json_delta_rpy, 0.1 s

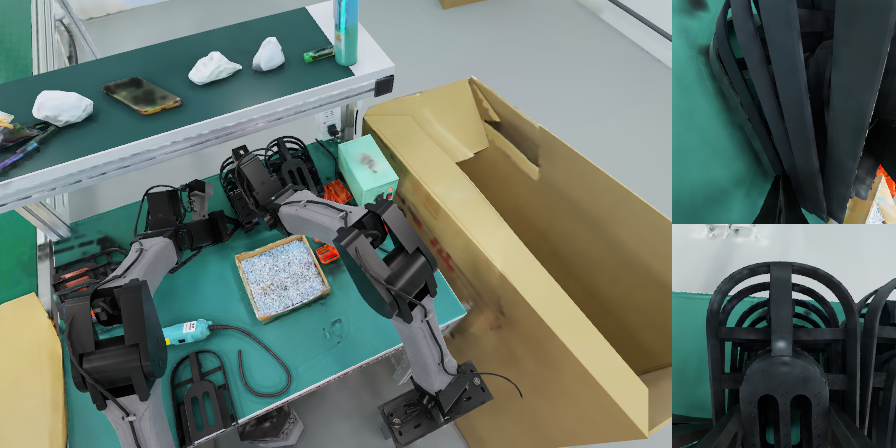R 543 -58 93, 75 7 -66, 9 -100 0, 58. L 522 6 32, 32 -73 -61, -40 -69 61, 0. Camera -15 -20 818, 48 -21 -85, -41 -91 -1

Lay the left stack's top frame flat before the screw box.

{"right": {"position": {"x": 0.9, "y": 2.5, "z": 19.3}, "rotation": {"roll": 0.4, "pitch": -2.9, "yaw": -0.3}, "grip": 0.18}}
